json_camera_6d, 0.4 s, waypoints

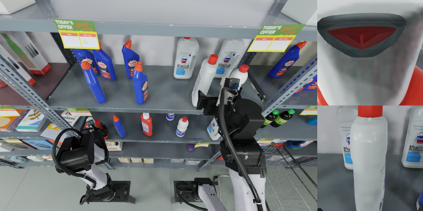R 206 -49 497, -3 -71 70, 100 0 4, 92. L -405 137 823, -51 -51 69, 85 -39 35, 77. Camera 898, 2 -63 -78
{"right": {"position": [0.206, -0.049, 0.497], "rotation": [0.024, -0.702, -0.712, 0.999, -0.002, 0.035], "gripper": 0.092}, "left": {"position": [-0.405, 0.137, 0.823], "rotation": [-0.090, -0.766, -0.636, 0.854, -0.388, 0.347], "gripper": 0.077}}

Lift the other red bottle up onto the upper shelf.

{"right": {"position": [0.206, -0.049, 0.497], "rotation": [0.024, -0.702, -0.712, 0.999, -0.002, 0.036], "gripper": 0.092}, "left": {"position": [-0.406, 0.128, 0.804], "rotation": [-0.090, -0.766, -0.636, 0.853, -0.389, 0.348], "gripper": 0.037}}
